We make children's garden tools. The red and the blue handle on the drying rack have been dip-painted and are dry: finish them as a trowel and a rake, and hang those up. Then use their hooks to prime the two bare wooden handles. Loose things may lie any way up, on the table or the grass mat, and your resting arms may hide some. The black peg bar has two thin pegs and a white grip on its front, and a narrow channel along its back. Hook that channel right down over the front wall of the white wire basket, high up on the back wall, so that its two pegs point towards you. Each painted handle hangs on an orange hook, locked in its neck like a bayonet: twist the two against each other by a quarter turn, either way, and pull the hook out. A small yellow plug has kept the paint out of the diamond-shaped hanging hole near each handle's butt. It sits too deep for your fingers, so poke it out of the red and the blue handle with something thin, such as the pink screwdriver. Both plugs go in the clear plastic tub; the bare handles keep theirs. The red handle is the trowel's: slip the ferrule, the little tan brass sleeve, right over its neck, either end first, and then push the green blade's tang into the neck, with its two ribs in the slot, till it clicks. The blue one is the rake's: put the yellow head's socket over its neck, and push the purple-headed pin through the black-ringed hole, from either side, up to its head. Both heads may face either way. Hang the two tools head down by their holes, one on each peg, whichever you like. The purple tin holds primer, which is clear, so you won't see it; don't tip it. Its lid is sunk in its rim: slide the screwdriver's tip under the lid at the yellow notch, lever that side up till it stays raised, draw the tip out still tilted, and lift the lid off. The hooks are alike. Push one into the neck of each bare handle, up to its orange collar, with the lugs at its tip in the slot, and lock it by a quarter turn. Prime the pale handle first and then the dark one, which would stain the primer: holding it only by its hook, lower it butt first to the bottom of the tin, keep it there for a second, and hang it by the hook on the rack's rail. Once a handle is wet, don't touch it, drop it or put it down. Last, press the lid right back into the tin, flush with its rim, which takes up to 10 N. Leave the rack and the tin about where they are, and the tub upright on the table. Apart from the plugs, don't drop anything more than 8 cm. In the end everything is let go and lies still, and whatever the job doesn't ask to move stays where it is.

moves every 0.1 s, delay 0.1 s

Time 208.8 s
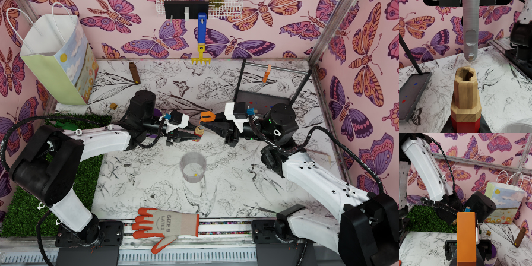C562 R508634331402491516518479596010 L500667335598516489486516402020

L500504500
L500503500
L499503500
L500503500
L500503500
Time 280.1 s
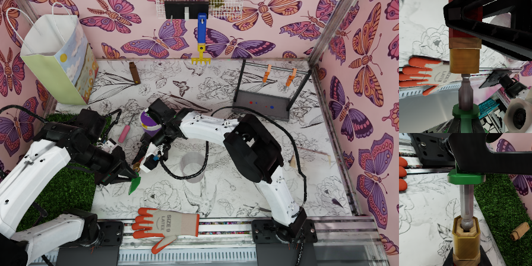C562 R455685321428545448432438539020 L458666305561578485571455553011

L498505505
L499504503
L499503502
L499503502
L499503502
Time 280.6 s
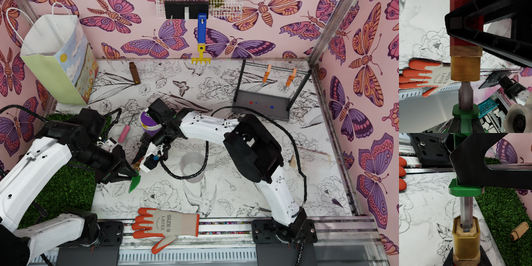C562 R455685321428545448433437539020 L457666306561578485571454553011

L499503502
L499502501
hold
hold
hold
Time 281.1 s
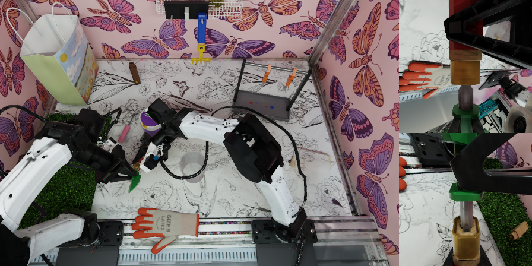C562 R455685321428545448433437539020 L457667306562578486571453553011

R500500499 L499502502501500501490
R500499498 L498504504
R500499497500499501490 L498506507502499502490
R500498496 L497507510
R500497496499499501490 L497507511502499502490
R499497497 L496507512503499503490
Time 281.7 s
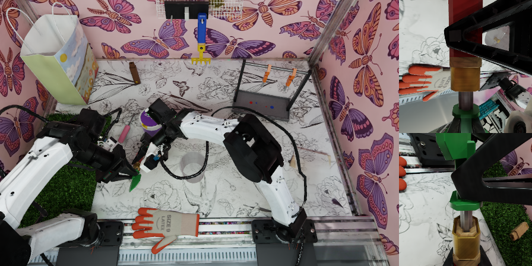C562 R455685321427545448433437539020 L457669308562578486571453553011

R500496496 L496505510503500503490
R500497496 L496505509503500503490
R500497496 L496506509503500502490
R500497496 L496506510503500502490
R500497497 L496507510502500502490
